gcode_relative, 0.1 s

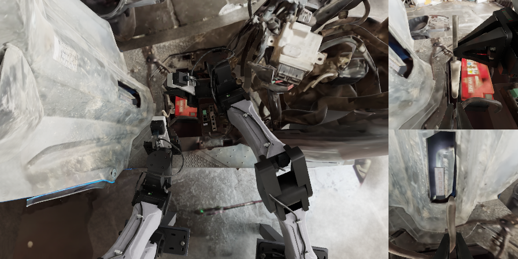R 457 218 100, -7 97 -25, 99 9 7, 9. L 351 214 92, 91 13 -40, 14 -99 0, 5. Camera 236 71 785, 16 8 -98, 12 -99 -6

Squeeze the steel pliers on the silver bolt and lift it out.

T1 G91 G1 X0.0 Y0.0 Z0.0 A0.0 B0.0 C0.0 S0.0
T2 G91 G1 X0.0 Y0.0 Z0.0 A0.0 B0.0 C0.0 S5.9
